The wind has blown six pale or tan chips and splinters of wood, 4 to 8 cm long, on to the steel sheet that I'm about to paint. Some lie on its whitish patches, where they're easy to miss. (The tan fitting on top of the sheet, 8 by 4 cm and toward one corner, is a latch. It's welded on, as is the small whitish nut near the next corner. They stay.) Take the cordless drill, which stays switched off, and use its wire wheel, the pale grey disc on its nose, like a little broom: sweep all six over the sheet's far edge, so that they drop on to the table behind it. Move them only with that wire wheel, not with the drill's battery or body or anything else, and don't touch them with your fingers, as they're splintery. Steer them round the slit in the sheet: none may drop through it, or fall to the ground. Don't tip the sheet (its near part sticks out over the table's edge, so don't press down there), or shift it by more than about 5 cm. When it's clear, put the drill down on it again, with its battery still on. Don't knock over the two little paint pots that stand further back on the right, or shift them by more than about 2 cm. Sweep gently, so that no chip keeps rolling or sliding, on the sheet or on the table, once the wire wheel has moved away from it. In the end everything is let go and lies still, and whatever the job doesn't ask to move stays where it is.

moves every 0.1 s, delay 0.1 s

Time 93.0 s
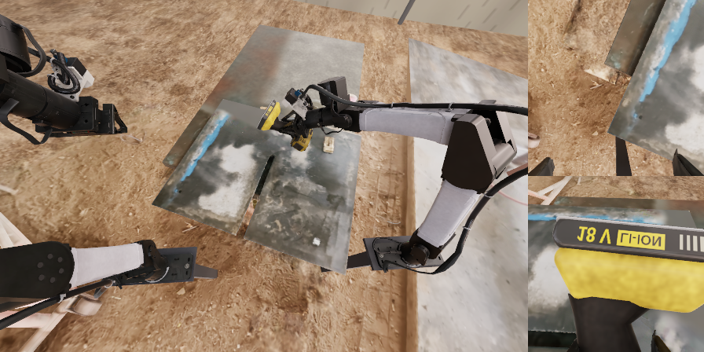C561 R515622371420553529532497595043 L406585329497590543600499509082

R501498500
R501498500
R501498500
R499506500501501497490
R498515499502501493490
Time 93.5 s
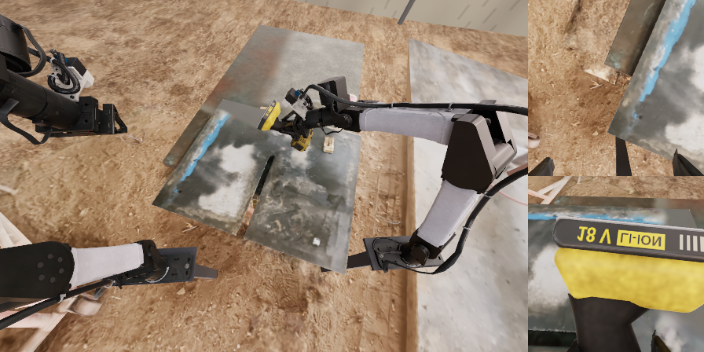C561 R515622371421554529532497595043 L406585329497590543600499509082

R496527498502501488490
R494538498502501484490
R494546498501501482490
R497548499501501482490
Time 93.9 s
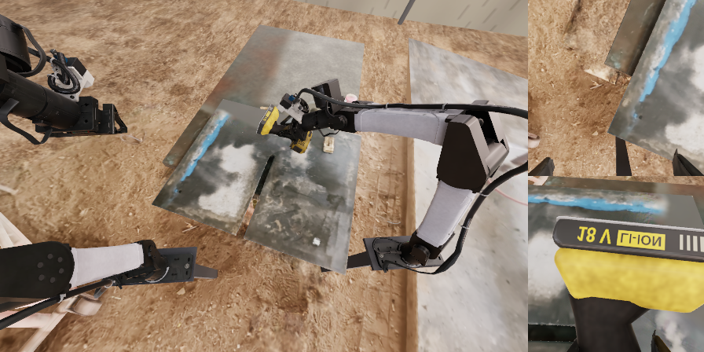C561 R513630371428563530532492594043 L406585329497590543600499509082

R500539500502501486490
R502531503503502489490
R503524504503502492490
R502521503503502494490
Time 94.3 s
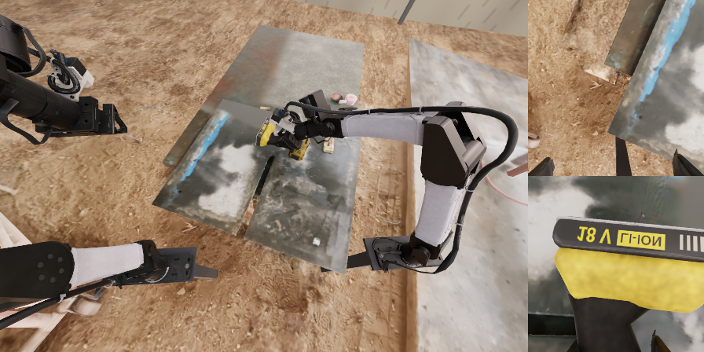C561 R513640370436571530531488594043 L406585329497590543600499509082

R501521502502501495490
R501520499501501495490
R502521497500501495490
R502522498500501496490
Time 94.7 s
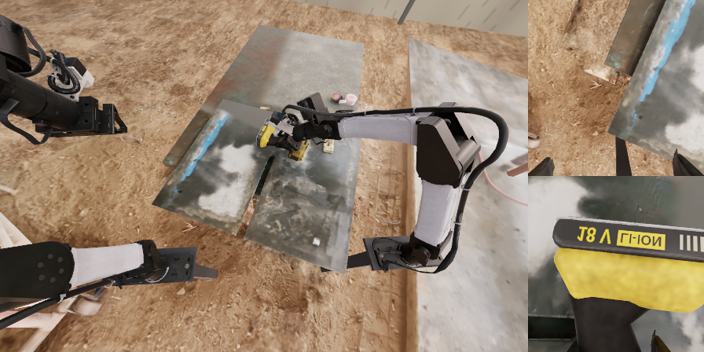C561 R513642371437571532531486594043 L406585329497590543600499509082

R503522498500501496490
R504524497499501496490
R506525495499501495490
R506523494498501495490
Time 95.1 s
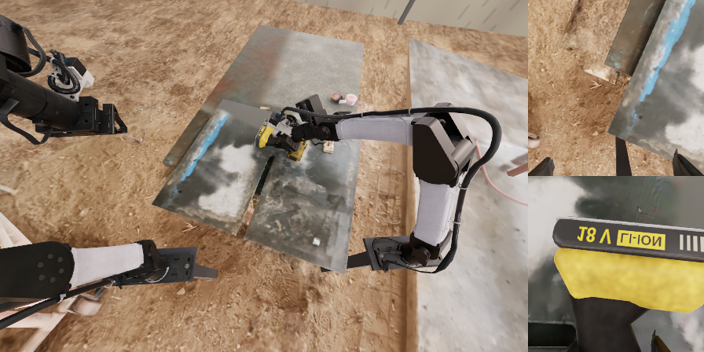C561 R512643372437570533531485594043 L406585329497590543600499509082

R507522494498501495490
R507521493498501495490
R507521493498501495490
R507521493498501495490
R507520493498500495490
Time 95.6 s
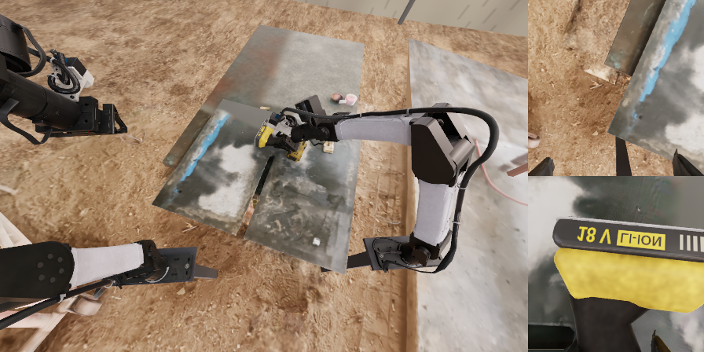C561 R512644372437570534532484593043 L406585329497590543600499509082

R507519493497500496490
R506515494498500497490
R505513495498500497490
R505512495498500497526
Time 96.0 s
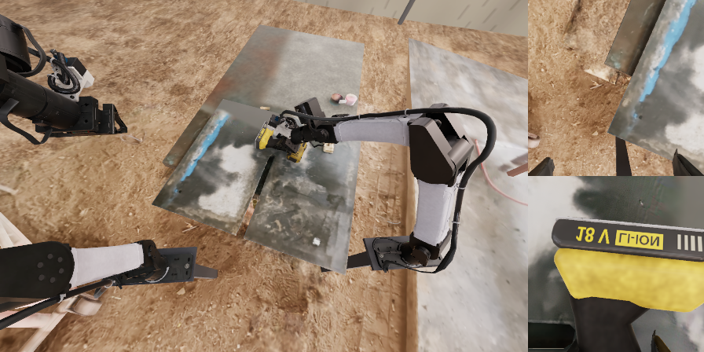C561 R512645372438571533531483593043 L406585329497590543600499509082

R505512495498500497526
R505512495497501497522
R508519492494502495500
R508521492493502495500
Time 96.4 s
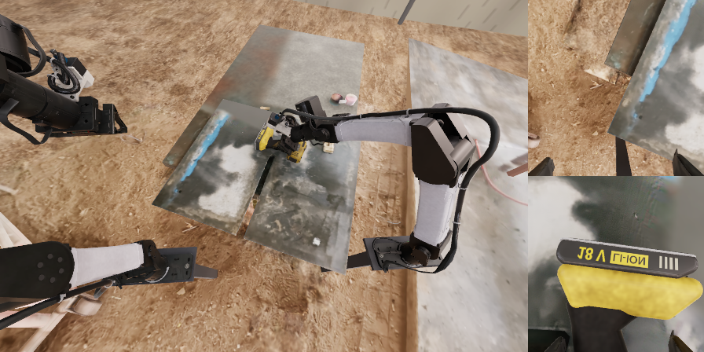C561 R512643373437569535530480593068 L406585329497590543600499509082

R506518493494502497500
R505502495495501498500
R504486496496501498500
R504463498
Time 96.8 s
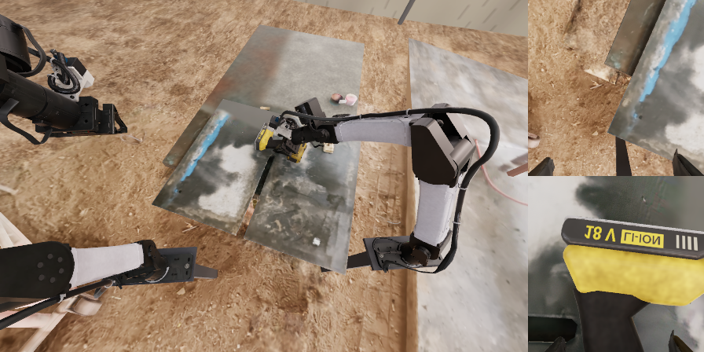C561 R514646370441574531530484594068 L406585329497590543600499509082

R503444501
R506430503505501504500
R512424502506501506500
R515435501506501506500
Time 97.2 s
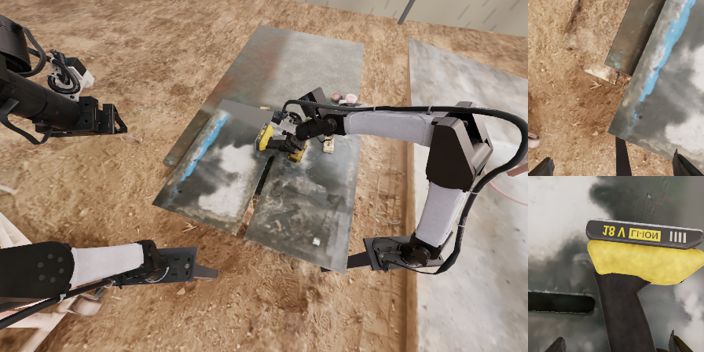C561 R517633365443577529530487595068 L406585329497590543600499509082

R515447501505500505500
R511467504503500503500
R506481506502500503500
R501487507502499503500
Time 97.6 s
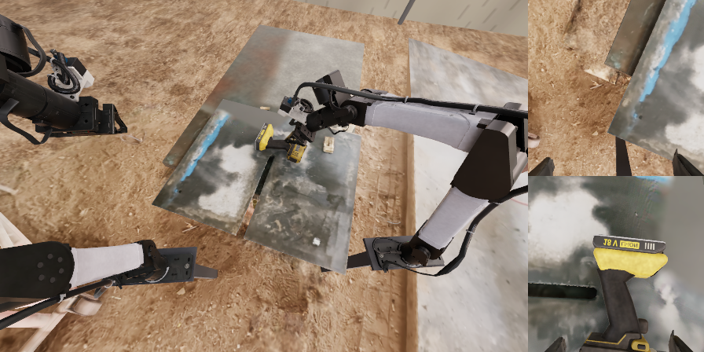C561 R521622364442575531531484594068 L406585329497590543600499509082

R500487507501499503500
R500487507501499503500
R500487507502500503500
R499489507502500503500
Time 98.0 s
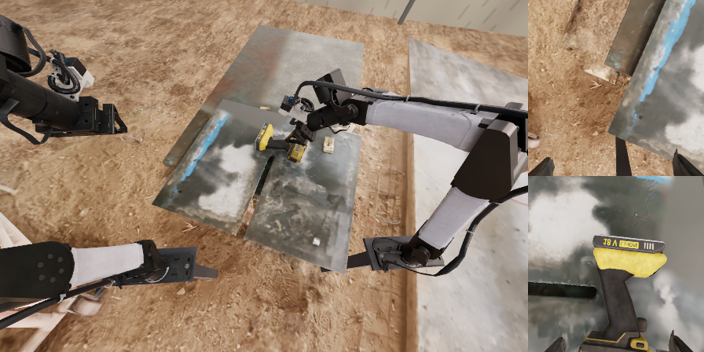C561 R521621365441574532531484594068 L406585329497590543600499509082

R499493503
R498494503
R499496502
R500498501
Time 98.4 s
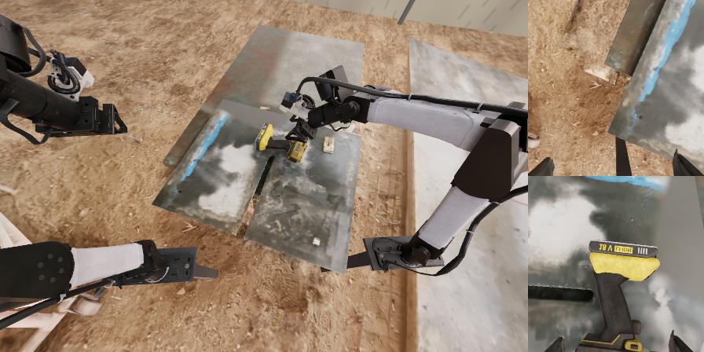C561 R521620366440573532531484594068 L406585329497590543600499509082

hold
hold
hold
hold
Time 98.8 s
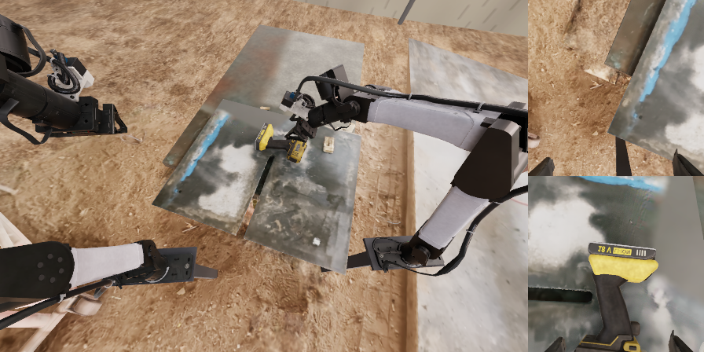C561 R521619366439573532531484594068 L406585329497590543600499509082

hold
hold
hold
hold
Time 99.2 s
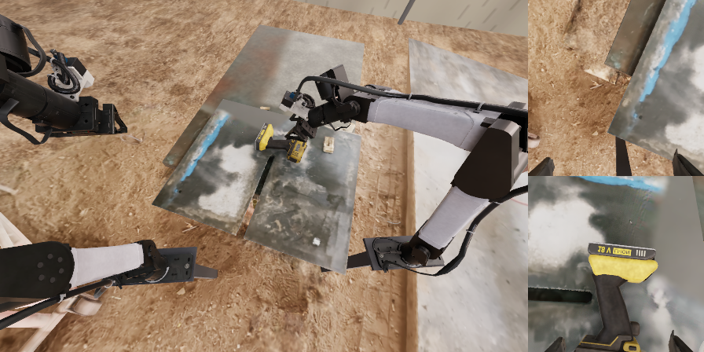C561 R521619366439573532531484594068 L406585329497590543600499509082

hold
hold
hold
hold
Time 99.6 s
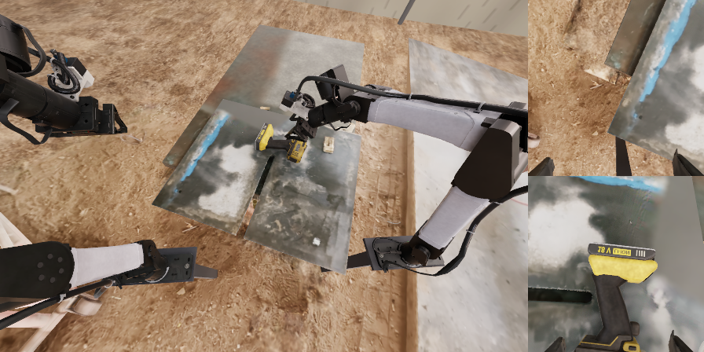C561 R521619366439573532531484594068 L406585329497590543600499509082

hold
hold
hold
hold
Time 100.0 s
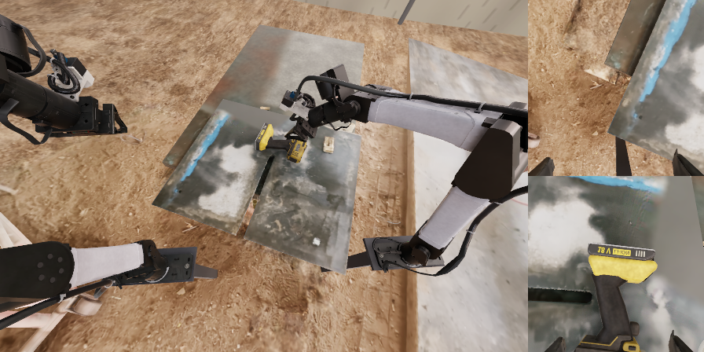C561 R521619366439573532531484594068 L406585329497590543600499509082

done
